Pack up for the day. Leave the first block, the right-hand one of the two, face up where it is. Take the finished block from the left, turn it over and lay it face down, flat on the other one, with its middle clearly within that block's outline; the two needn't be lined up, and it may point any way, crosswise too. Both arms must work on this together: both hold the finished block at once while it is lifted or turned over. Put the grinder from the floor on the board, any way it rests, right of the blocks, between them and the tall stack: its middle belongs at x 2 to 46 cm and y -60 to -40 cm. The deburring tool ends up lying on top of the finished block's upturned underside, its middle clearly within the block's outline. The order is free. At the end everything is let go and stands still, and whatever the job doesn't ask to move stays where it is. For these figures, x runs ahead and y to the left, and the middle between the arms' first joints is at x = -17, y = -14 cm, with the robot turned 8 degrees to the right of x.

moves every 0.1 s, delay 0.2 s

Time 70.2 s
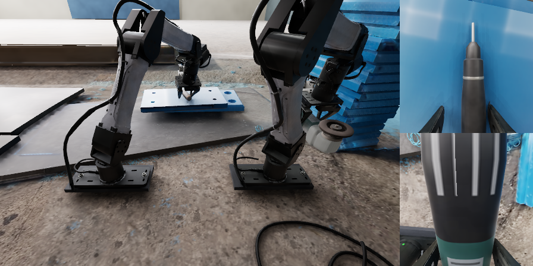C533 R588581389499599516599499514058 L485591466480591536592505538051

R497506533499504502490 L506449503508503497500
R497507532498504502490 L505443497510506496500
R497508534497503502490 L504438491511509497500
R495509542497502502490 L502434484511511498500
R498508533498502502490 L500448484509509499500
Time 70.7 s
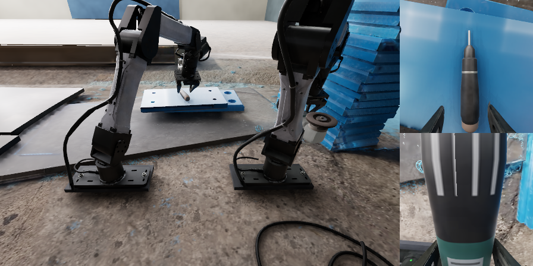C533 R585582402497599516599501514058 L485582465481591538594506535051

R498508533498503501490 L499458482507509500500
R498509534497503501490 L500464480505509501500
R496510542497501501490 L500460478506510501500
R498509534 L502463481506509500500
R498509534 L503471486505506500500
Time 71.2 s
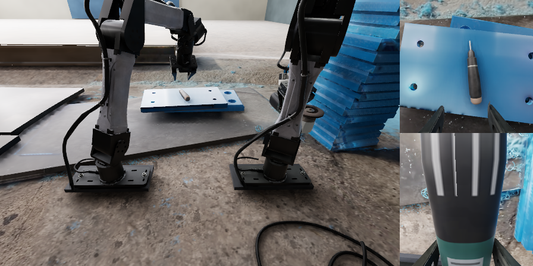C533 R583582417496599514599502515058 L482567461485587546597502526051

R498510535496502500490 L504481491503504500500
R497512542496501500490 L504488492502503500500
R498511532497501500490 L504489493502502500500
R498511530497502500490 L505489493
R498510533496502500490 L505487494503502499500
